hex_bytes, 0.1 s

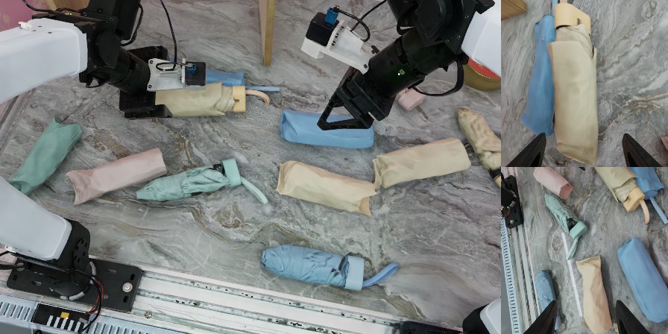R 121 515 369, -57 82 1, 42 28 86, 54. L -145 625 482, 36 88 31, -1 33 -94, 69. Camera 706, 1 88 47, 100 -1 0

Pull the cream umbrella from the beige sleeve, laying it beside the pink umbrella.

8008008008027FE80C6CA800800800800800800401
